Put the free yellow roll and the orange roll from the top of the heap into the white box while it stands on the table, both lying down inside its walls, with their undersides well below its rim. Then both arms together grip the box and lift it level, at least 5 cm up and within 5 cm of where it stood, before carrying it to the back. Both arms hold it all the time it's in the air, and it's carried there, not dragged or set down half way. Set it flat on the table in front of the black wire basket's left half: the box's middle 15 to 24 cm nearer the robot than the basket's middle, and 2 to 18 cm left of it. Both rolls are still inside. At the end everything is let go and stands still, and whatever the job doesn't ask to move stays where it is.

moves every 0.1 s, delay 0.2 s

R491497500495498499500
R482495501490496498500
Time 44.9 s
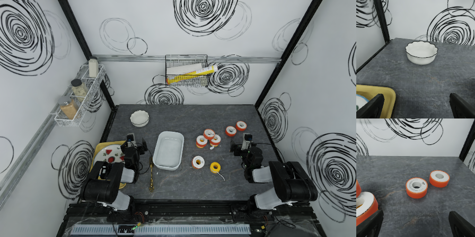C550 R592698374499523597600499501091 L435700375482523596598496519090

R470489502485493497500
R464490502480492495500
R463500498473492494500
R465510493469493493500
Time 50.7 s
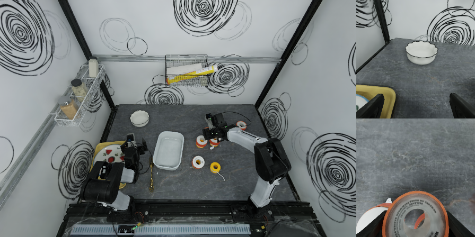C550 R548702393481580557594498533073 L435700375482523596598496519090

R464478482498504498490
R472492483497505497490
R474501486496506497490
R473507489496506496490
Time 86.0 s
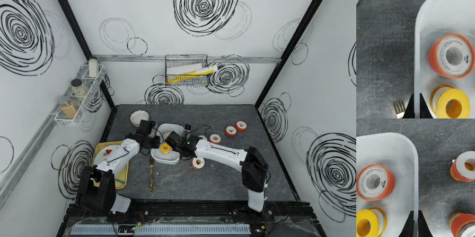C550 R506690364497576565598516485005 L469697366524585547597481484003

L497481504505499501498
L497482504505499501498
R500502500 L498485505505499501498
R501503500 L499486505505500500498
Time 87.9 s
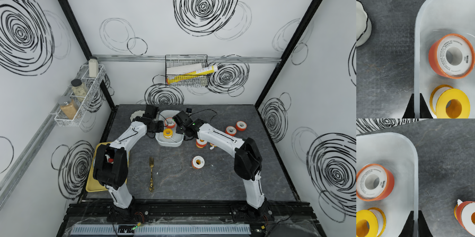C550 R509686392491574566598517495005 L471693391518584551598483493003

R501546530496493498496 L501525529501494499498
R501557520496495498496 L501536521501495499498
R500561514497496498496 L501541517502497499498
R500549507498497498496 L500529512503498499498
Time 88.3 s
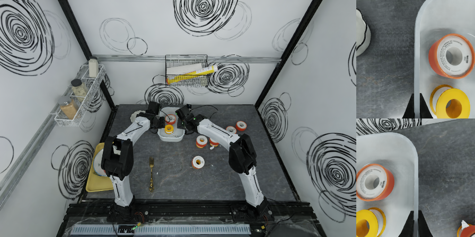C550 R510692402488575565599517499005 L472698399515585551599484498003

R500548503498497498496 L499529508503498499498
R500546503498498498496 L499527508503498499498
R501542502498498498496 L500524508503499498498
R502542501497498498496 L501525507
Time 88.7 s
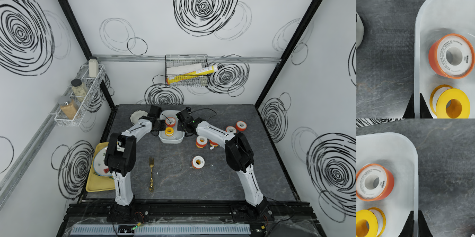C550 R510701404487575565599517500005 L472707401514585551599484499003

R502540500497498498496 L501524507
R502538500497498498496 L502522506
R503534500497499498496 L502518506
R503532500497499498496 L502517506
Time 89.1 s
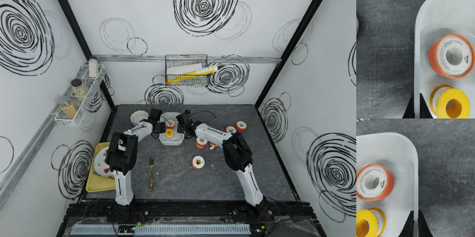C550 R510706405487575565599517501005 L472712401514585551599484499003

R503531499497499498496 L501516506
R503532499497499498496 L502517506
R503533498497499498496 L502519505
R504533498497499498496 L502519505
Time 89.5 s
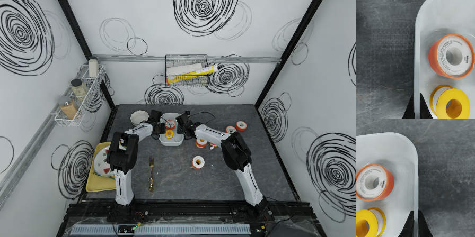C550 R509709405487574566599516501005 L472715402514584552599484500003

R504531498497499498496 L502517505
R503531497496499499496 L501517504
R503532496496499499496 L501517503
R503532496496499499496 L501518503
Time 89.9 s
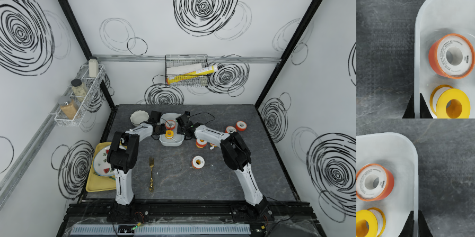C550 R510710406487574566599516501005 L472716402515584553599483500003

R503532496496499499496 L501517503
R504532496495499499496 L501517503
R504532495495499499496 L502518502
R504532495495499499496 L502518502
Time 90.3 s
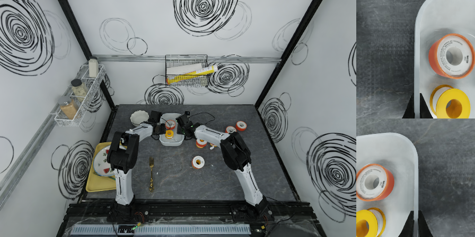C550 R509710406487573567599516502005 L472716402515584553599483500003

R504532495495499499496 L502518502
R504532495495499499496 L502517502
R504532495495499499496 L502517502
R504532495495499499496 L502517502
R504532495495499498496 L502516502
R504532495495499499496 L502516502
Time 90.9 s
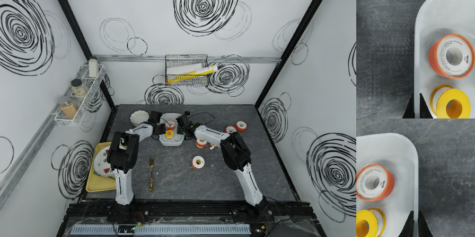C550 R509710406487573567599516502005 L472716402515583553599483500003

R504525494494499499536 L501513501499500500538
R504519494494499499536 L501510501499500500538
R503509495495499499525 L501505499498500500525
R500496498496499500500 L500500497
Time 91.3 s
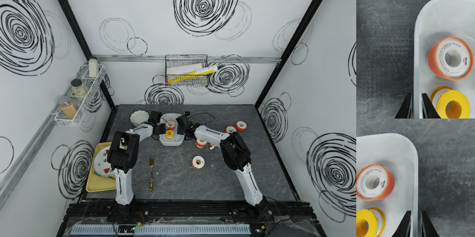C550 R510711406488574566599515501027 L472716403515582555598482499027

R499484494498499502500 L499487492
R498473491499499503500 L498475487
R500463483500499504500 L496458480
R501450478500499505500 L495442476
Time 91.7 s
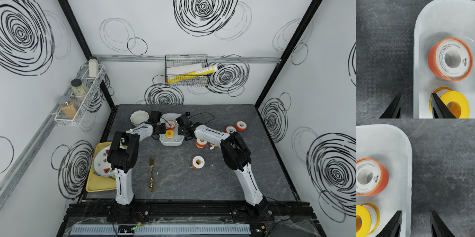C550 R512711404491577564599511500040 L472716404515583554598482499040

R500445474501499506500 L495436475
R499448472500499506500 L494439474
R499470479499499505500 L496465478497500501500
R499490486498500503500 L497488481495500501500
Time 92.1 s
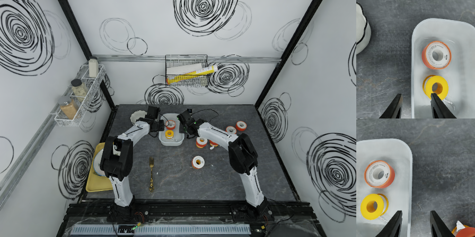C550 R513696399491576564599511501040 L471699399516581556598482499040

R498503493497500503500 L498504485494500501500
R497506495497500503500 L499507488494500501500
R495505496498500504500 L499505491495500501500
R495504497498500505500 L499504492496500501500
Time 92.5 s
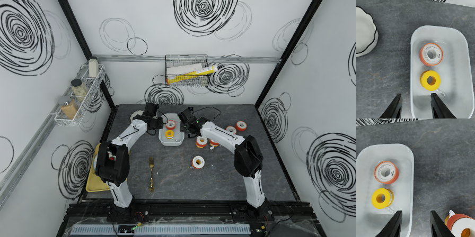C550 R514690395491576565599511501040 L470692396515581556598482499040

R494503497499500505500 L499503493497500500500
R494503497499499505500 L500503494
R494503497499499505500 L500503494
R493502498499499505500 L500502494
